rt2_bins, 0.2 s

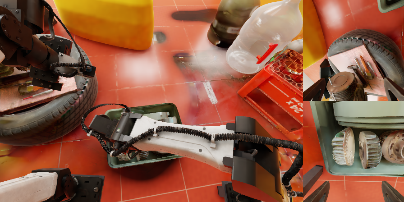R 153 133 225, 13 5 -99, 18 -98 -3, 83. L 326 343 430, 44 12 -89, -89 14 -43, 93. Camera 33 80 797, 48 -4 -88, 4 -100 6

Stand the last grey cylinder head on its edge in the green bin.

0 135 104 144 127 128 127 3 128 128 128 128 128 128 0
